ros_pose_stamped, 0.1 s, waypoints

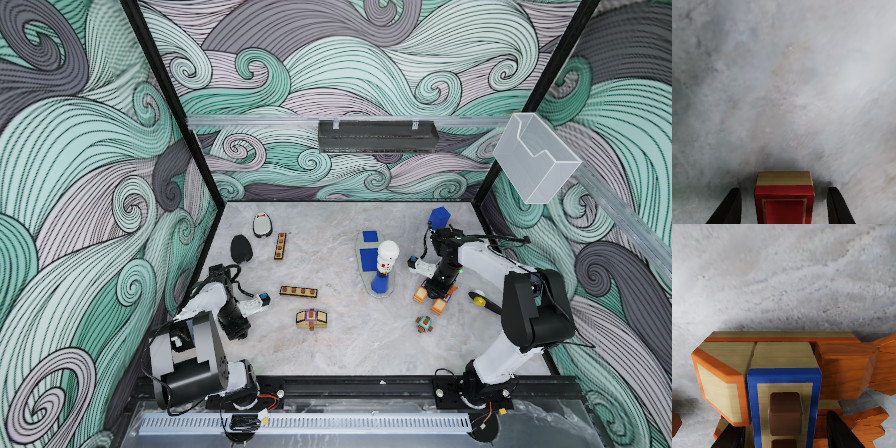R 288 -264 46, 2 0 -100, 77 -64 1, 48. L 175 362 16, -1 1 -100, -80 -60 0, 52. Camera -138 68 869, 66 -1 -75, 0 -100 0
right_pose: {position: {x: 0.2884, y: -0.2643, z: 0.0457}, orientation: {x: 0.905, y: 0.425, z: 0.010, w: 0.003}}
right_gripper: {position: 0.0477}
left_pose: {position: {x: 0.1751, y: 0.3621, z: 0.0164}, orientation: {x: -0.896, y: 0.445, z: 0.005, w: 0.003}}
left_gripper: {position: 0.0523}

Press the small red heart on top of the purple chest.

right_pose: {position: {x: 0.2883, y: -0.2644, z: 0.0455}, orientation: {x: 0.904, y: 0.427, z: 0.008, w: 0.001}}
right_gripper: {position: 0.0475}
left_pose: {position: {x: 0.1750, y: 0.3621, z: 0.0163}, orientation: {x: -0.894, y: 0.448, z: -0.002, w: 0.002}}
left_gripper: {position: 0.0528}
